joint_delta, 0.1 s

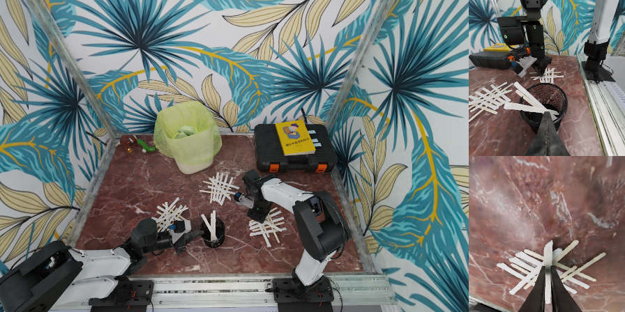R joints 27 98 59 -51 1 -31, 255 -177 22, -2 -2 -100, 85 -53 -1, 7. L joints -40 72 4 54 34 11, 165 45 106, 25 -94 -21, -97 -25 -3, 0. Camera -95 -62 877, 62 -2 -79, -2 -100 1

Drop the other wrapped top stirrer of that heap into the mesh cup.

R499463549422499499493 L500502495476494504500
